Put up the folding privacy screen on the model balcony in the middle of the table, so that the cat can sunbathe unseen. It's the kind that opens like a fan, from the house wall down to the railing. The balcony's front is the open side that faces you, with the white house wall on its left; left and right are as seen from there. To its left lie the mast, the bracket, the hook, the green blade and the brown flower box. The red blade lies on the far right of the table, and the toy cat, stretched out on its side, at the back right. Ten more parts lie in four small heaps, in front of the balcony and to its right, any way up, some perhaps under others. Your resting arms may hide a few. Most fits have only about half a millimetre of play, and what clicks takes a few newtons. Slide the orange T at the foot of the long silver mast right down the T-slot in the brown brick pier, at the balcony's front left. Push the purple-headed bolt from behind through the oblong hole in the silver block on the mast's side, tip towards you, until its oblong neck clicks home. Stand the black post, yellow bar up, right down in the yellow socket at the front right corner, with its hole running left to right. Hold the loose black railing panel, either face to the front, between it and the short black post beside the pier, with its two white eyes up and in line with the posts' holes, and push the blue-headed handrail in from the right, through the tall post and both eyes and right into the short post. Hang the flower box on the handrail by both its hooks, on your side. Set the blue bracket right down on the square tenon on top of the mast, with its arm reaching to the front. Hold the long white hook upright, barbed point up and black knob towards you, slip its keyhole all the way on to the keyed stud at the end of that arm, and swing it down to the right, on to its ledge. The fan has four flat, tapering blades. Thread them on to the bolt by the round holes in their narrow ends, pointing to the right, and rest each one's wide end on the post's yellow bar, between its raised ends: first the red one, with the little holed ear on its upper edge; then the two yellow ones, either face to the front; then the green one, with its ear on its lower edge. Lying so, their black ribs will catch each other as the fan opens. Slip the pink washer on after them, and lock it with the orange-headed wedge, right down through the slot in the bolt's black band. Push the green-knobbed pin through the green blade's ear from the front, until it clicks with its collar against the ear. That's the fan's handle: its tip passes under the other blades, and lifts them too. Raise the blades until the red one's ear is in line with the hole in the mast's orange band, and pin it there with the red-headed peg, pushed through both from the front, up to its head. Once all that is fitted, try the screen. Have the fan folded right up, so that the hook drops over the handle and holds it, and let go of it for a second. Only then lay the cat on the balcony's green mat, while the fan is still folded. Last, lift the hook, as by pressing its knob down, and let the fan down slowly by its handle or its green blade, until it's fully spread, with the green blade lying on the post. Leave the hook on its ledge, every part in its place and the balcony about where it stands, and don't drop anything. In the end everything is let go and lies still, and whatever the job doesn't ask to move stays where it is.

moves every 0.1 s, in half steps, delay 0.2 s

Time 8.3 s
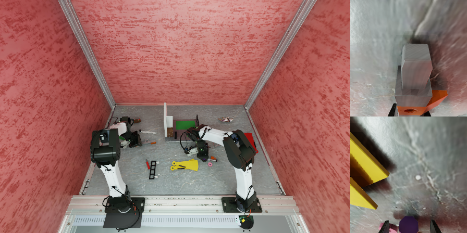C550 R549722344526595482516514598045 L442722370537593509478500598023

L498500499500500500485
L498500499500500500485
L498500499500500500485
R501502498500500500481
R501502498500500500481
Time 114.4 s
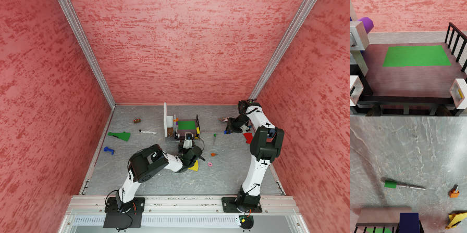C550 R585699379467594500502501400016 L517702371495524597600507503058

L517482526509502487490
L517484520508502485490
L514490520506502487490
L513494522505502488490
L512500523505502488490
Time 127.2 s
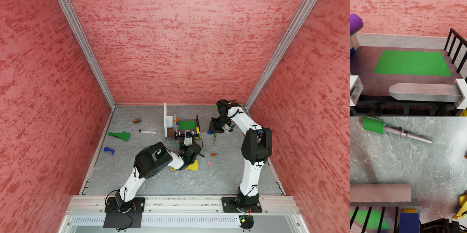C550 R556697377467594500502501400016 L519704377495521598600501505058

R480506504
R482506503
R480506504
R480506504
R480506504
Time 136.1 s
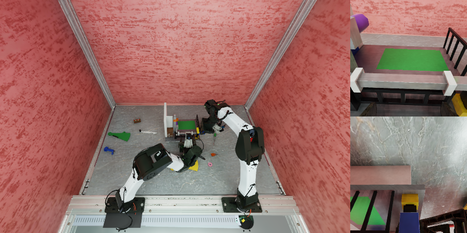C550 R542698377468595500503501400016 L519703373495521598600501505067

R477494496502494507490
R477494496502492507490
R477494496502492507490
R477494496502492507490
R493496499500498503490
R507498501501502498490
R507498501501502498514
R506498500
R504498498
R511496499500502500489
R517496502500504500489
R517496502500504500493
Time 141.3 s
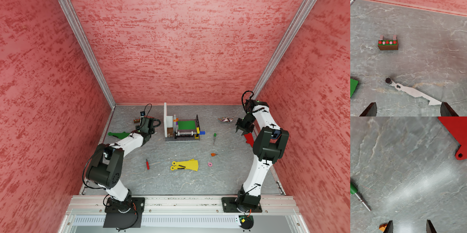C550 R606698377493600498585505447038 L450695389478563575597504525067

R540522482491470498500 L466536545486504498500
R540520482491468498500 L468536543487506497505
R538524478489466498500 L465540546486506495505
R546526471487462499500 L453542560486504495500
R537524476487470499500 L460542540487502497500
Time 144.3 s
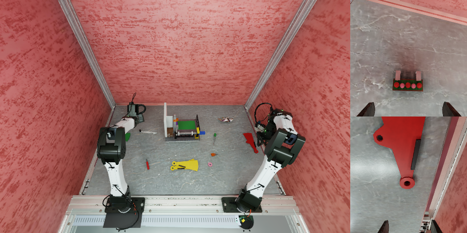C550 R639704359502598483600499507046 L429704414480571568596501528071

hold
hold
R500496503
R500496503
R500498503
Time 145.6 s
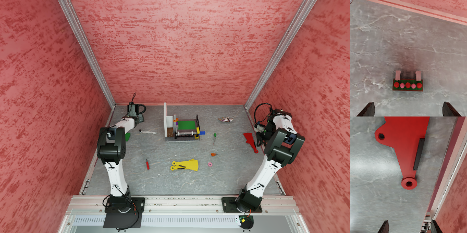C550 R638705358501598481600501507046 L429704414480571568596501528071

R504550520510498498500 L496546529
R504568511507498498500 L494564532
R500574500503498500500 L490580526499500502500
R502554501 L490558515
R501546498500498500500 L489530512
R501542496 L491510511
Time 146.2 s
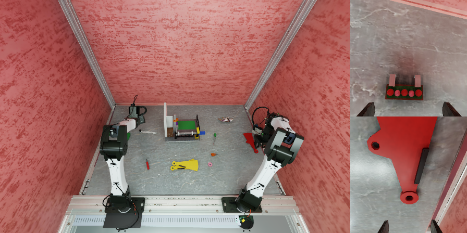C550 R638713358501599483600500508046 L429712417480571567596500528071

R498536493 L491508508
R498528493 L492510506
R500518497 L490512505
R500514497 L492512503
R498514496 L496512502
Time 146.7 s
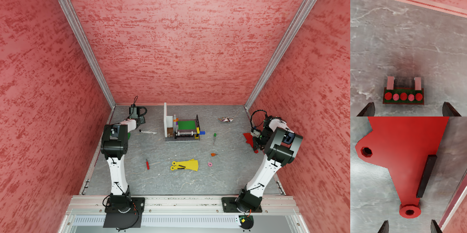C550 R638718358501599483600500508046 L429713419480570568596500528071

R498512496 L499514504
R500510497 L499514507
R501512498 L501516508
R501514498 L498516509
R501514498 L499512507
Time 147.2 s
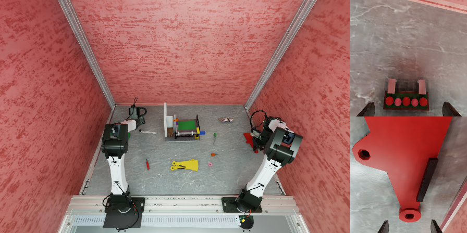C550 R638719358501599483600500509046 L428716419480571568596501528071

R500514497 L499510507
R500512497 L498510506
R500512497 L498510506
R500508500 L498506506
R502506501 L499502504
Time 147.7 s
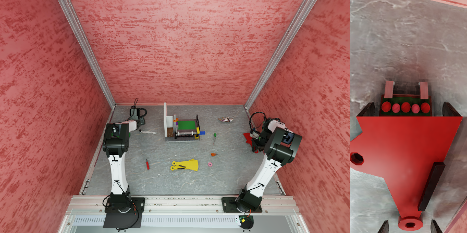C550 R638722357501598483600501509046 L427719420480571568596501528071

R500504500 L500498503
hold
L500498500500500500487
L500498500500500500487
L500498500500500500493
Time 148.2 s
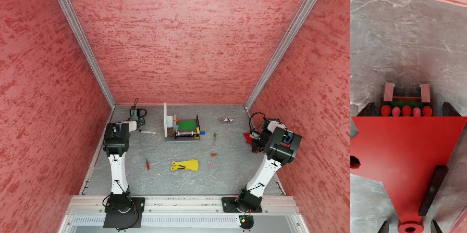C550 R638723357501599483600500509046 L427720421480570568596501528069

hold
hold
hold
R500500500497500500487 L500500500500500500460
R500500500497500500487 L500500500500500500460
R500500500499502502492 L500500500500500500460
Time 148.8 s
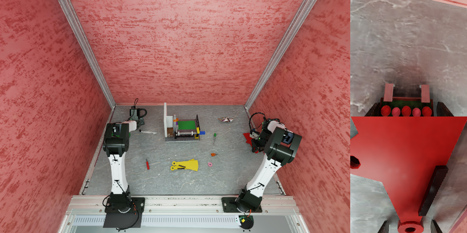C550 R638723357501599483600500509044 L427720421480570568596501528055

L500500500500500500460
L500500500500500500460
hold
R500500500500500500467
R500500500500500500467
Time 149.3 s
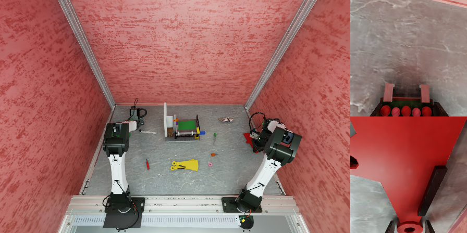C550 R638723357501598483600500509034 L427720421480570568596501528051

R498500499500500500476
R498500499500500500475
R498500499500500500475
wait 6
L495480490496496499490
L489462480492490501490
L511428472493492499490
L533394468497494497490
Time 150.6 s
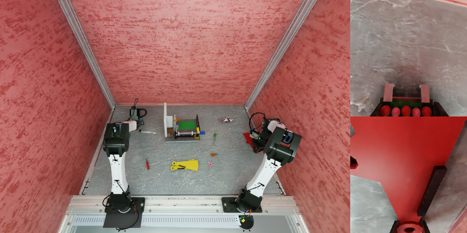C550 R638723357501598482600500509026 L427720420480571567596501528051

L549388456500496500490
L559400445500496500490
L560430428496496499490
L535470432492494501490
L528482426489494501490
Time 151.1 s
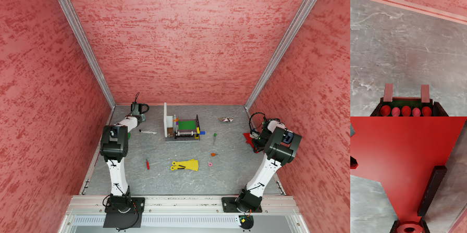C550 R638723357501598482600500509026 L434704416481572567596500528051

L529476424490494502490
L534460415493494502490
L528456434497494503490
L528456431499494502490
L523464422496494502490
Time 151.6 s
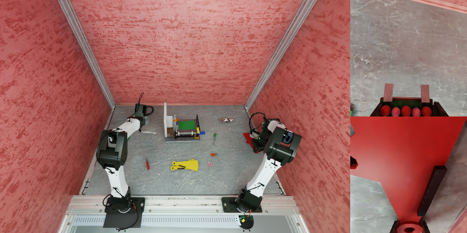C550 R638723357501598482600500509026 L442699405481574564596501527051

L526468406493494502490
L519470424496494502490
L522470426497494503490
L520474419496492502490
L522474408495492503490
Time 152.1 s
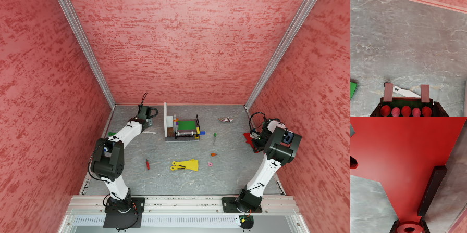C550 R638723357501598482600500509026 L450690394483574565597500525051

L533468404496494502490
L533468407496494502490
L533476407496492502490
L535482411495492503490
L538484414493492505490
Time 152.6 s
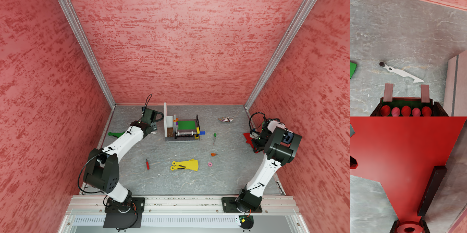C550 R638723357501598482600500509026 L459683382485574566597498524051

L541482419495492503490
L520484441496492505490
L522474447502490504490
L529466448505492504490
L543462442505494504490
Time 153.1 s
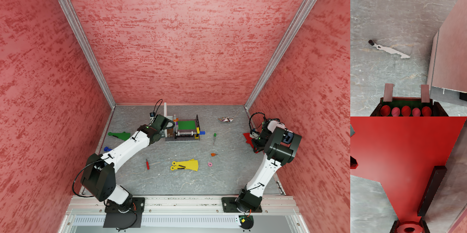C550 R638723357501598482600500509026 L471681369487577563598499521051

L531468453503494503490
L525474453503492505490
L528478453503492508490
L542478446503494508490
L530486457503494508490
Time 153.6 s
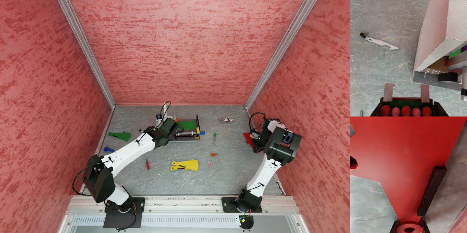C550 R638723357501598482600500509026 L482676361489576564598497519051

L526488461503496508490
L532486464506498508490
L548480460509502508490
L542484465508502507490
L541496480509502508490
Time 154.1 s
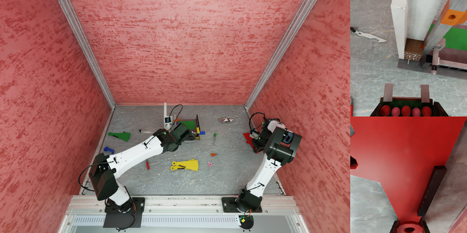C550 R638723357501598482600500509026 L497672353494574567599496514051

L546504493510502506490
L560510502510506506490
L552506501512506505490
L545512521511504502490
L538520541513502503490
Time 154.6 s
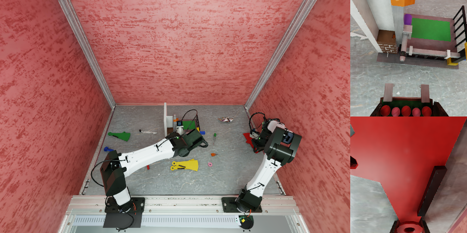C550 R638723357501598482600500509026 L508674350497573568600497508051

L542530558513504503490
L532526552512502505490
L521526555510502504490
L518522553510502504490
L515524553507502504490
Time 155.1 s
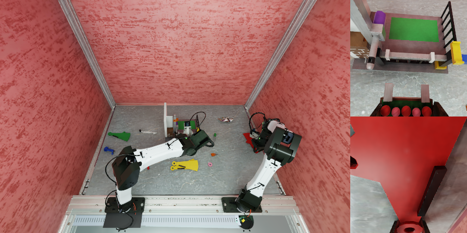C550 R638723357501598482600500509026 L518682358499571571600497504051

L513526546506502505490
L509518529505502504490
L503512524
L499508520502500501490
L494512519
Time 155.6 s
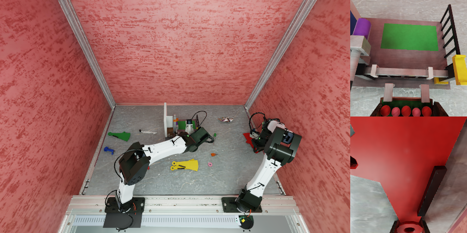C550 R638723357501598482600500509026 L520687366499569573600498503051

L491516516499498504490
L492516515
L492514512
L494514513499498504490
L494512510
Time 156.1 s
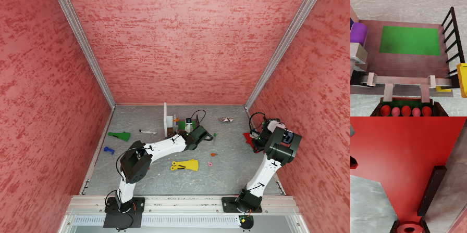C550 R638723357501598482600500509026 L520689369499569573600498504051

L495510506
L494506500
L496502499
L496502499
L496502499
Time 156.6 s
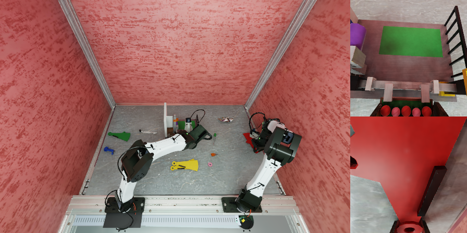C550 R638723357501598482600500509026 L519690371498569572600499504051

L496502499
L496502499
L496502499
L496502499
L496502499
L496502499
L496502499
L496502499
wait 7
L500506503
L498512506499502502490
L499512504
L498514509
L499516510
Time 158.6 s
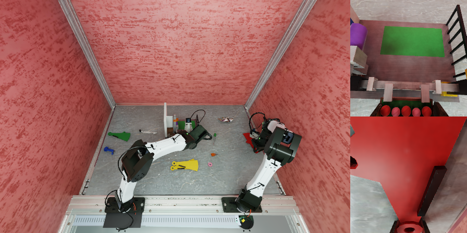C550 R638723357501598482600500509026 L519691371497569572600500504051

L498520511500500500490
L496522510
L499518507
L500510506
L503504505
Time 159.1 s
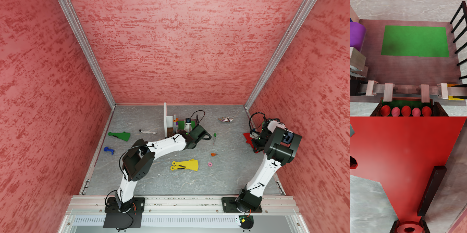C550 R638723357501598482600500509026 L518693372496569572600502504051

L503502505
L502504504
L502504504
L500504503
hold
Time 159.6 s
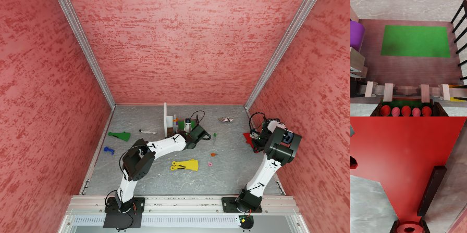C550 R638723357501598482600500509026 L518694372496569572600502504051

L503502500
L503502500
L503504500
L503504500
L503504500
L503506500
L503506500
L503506500
L503510500
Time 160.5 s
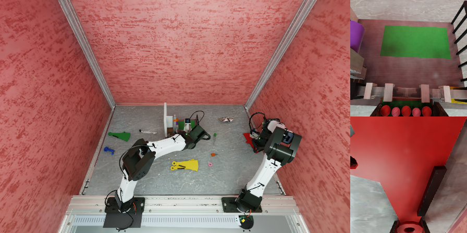C550 R638723357501598482600500509026 L518694373496569572600501504051

L503512500
L500516500
L498518499
L497516497
L498510499
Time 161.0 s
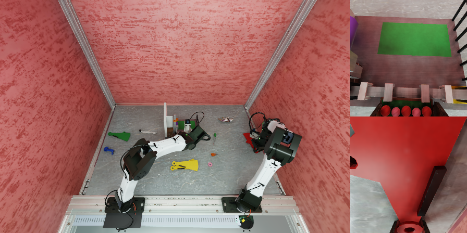C550 R638723357501598482600500509026 L518697373496569572600501504051

L498506499
L500500500
hold
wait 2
R505472497498506496490 L500500500500500500514
R511442494497510492490 L500500500500500500507
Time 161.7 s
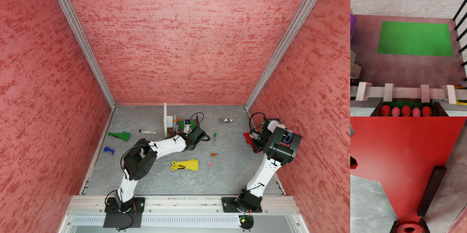C550 R638723357501598482600500509026 L518697373497569573600501504051

R511438494498510490490 L500500500500500500506
R503422518506508481490 L496502499
R491410540514506472490 L493502496499498502500
R489406552519506469490 L491502495
R467422562523504464490 L496482480500496500500
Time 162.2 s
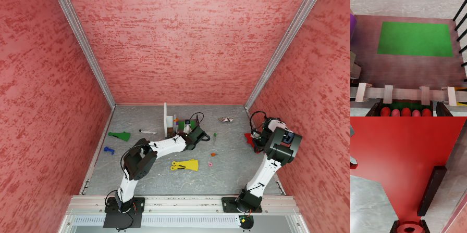C550 R637719356501598479600500504026 L518698373497569573600500504058

R454444558526506461490 L498462466501494498500
R451462553526508461490 L500448457504492498500
R447466555530510463490 L482440445503488500500
R450460560536512462490 L463430439503484500500
R455452561540514463490 L451428441501482498500
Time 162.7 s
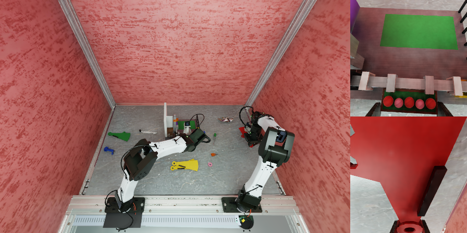C550 R626713364517598486598483504026 L518699369494571571600503506058

R454448558543514466490 L427438450502476501500
R456448554545514470490 L408456454499472504500
R455448551546512471490 L395468456498468509500
R469450547541512477490 L411470465499474507500
R465450546544512480490 L410464466501474508500
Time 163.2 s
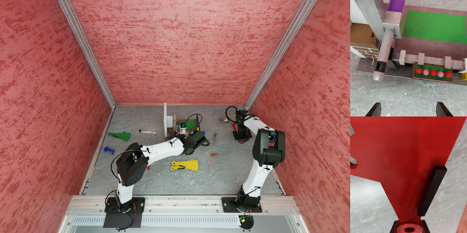C550 R612711369532595498595468498026 L509692360487572568599503515058

R458448545547512480490 L403462466501472508500
R446448541548510481490 L397462463501472508500
R436444543551510484490 L389464469501470508500
R438444541556512488490 L385468474501470511500
R445442539556512488490 L387470481501470511500
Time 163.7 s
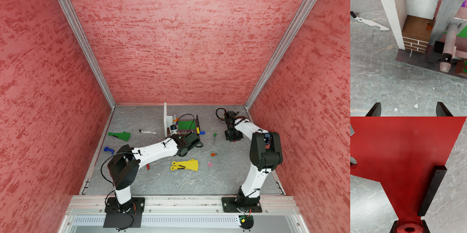C550 R600710372540591512592461491026 L495690355476575562595507529058

R442442537558512492490 L387478484498470511500
R440438535558512495490 L389484488495470509500
R443438532558512497490 L396488489493472508500
R442436529558512500490 L397490490493474508500
R442436527558512503490 L401492488492476506500
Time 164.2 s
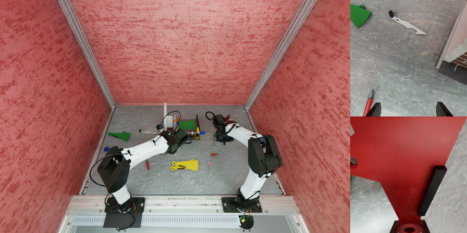C550 R586708372543585529590460482026 L476689354462575553588512546058

R441434525560512504490 L399494489491476508500
R439432521560512507490 L400494484489476506500
R442430518560514510490 L401494480489476506500
R442430515560514513490 L402496476489476506500
R462434520549512511490 L433492476490486505500
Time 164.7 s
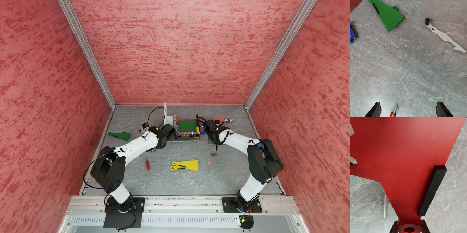C550 R573705371542578546591467473026 L457691356450576541577517562058

R463436518549512514490 L436492470490486505500
R458434514549510516490 L431492466490482502500
R448432505554510518490 L412494461489476504500
R458434511547508517490 L430490465492482503500
R458434511548510521490 L434494466489482504500
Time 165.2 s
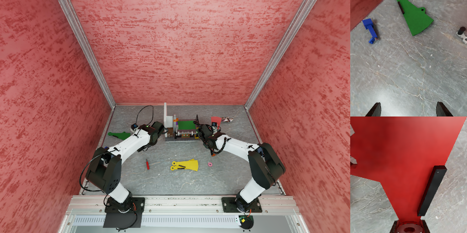C550 R562702368538571560592479467026 L440692354443577528565522573058

R455434509548510524490 L431496469487478502500
R448434505550508525490 L421498469486474504500
R439434503552508529490 L416504480483470504491
R444434504553510533490 L420508491483472504491
R449434506550510533490 L431508500483474504495
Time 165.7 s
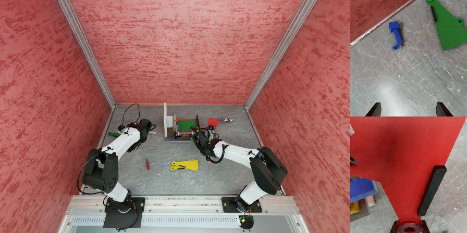C550 R554700365531565569593492465026 L427693351439578515552525582056

R452434506549510535490 L435506517487476502492
R451432508548510536490 L437506527489476501492
R448434505547510538490 L433512532489476501495
R461436508541510533490 L453506517489484501500
R462438510539510534490 L454510513490486499492
